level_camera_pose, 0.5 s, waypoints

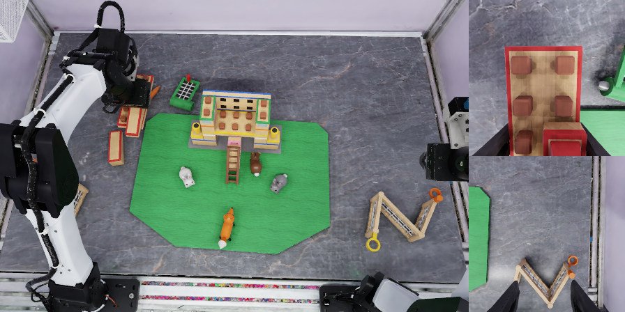R 390 665 258, 1 91 41, 100 0 -2, 52. L -274 799 485, 2 96 29, 100 0 -8, 63. Camera 863, -2 93 38, 100 2 0
R597666314501591541600500498052 L432700371502596529600500492063

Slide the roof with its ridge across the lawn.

R597666314501591541600500498053 L416692349509594534595501470023
